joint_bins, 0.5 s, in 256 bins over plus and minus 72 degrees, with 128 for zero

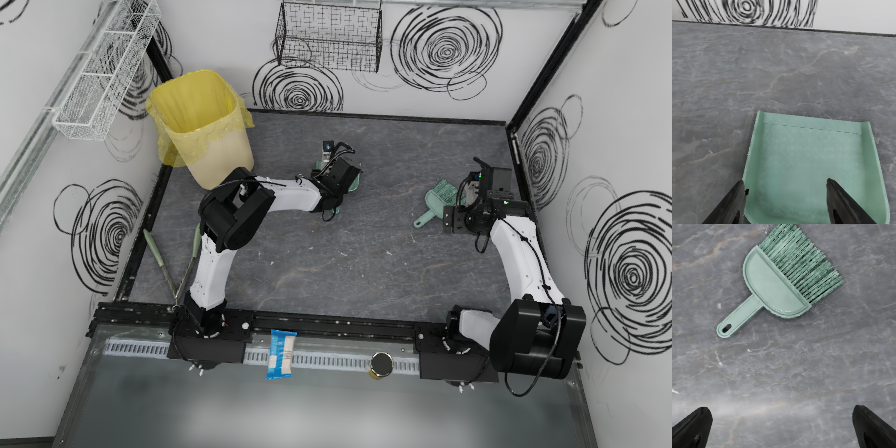R joints -3 66 49 -48 -1 -3, 265 -317 140, 42 0 -91, -1 -100 0, 92. L joints -42 121 75 -1 -39 -33, 445 40 77, 82 11 -57, 12 -99 -1, 50. Camera -198 -13 945, 48 2 -88, 6 -100 1

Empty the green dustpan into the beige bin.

128 128 128 128 128 128 253 147 157 172 126 123 136 138
